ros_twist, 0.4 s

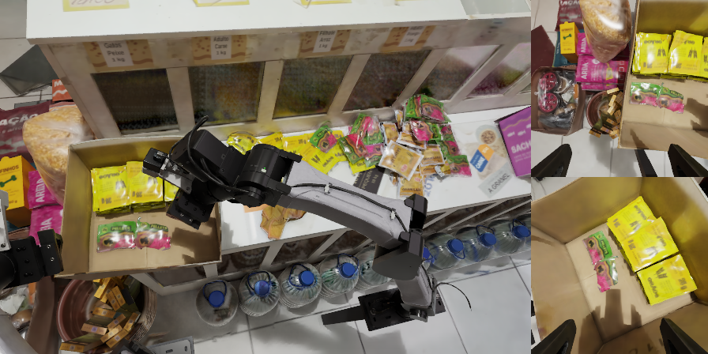R 288 182 216, 27 56 -79, 88 -48 -4, 77. L 221 430 257, 56 2 -83, 5 -100 1, 90. Camera 19 134 815, 42 -19 -89, -21 -97 11

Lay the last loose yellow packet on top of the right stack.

right_twist: {linear: {x: 0.051, y: -0.241, z: 0.054}, angular: {x: 0.03, y: -0.09, z: -0.34}}
right_gripper: {position: 0.077}
left_twist: {linear: {x: 0.000, y: 0.000, z: 0.000}, angular: {x: 0.00, y: 0.00, z: 0.00}}
left_gripper: {position: 0.091}
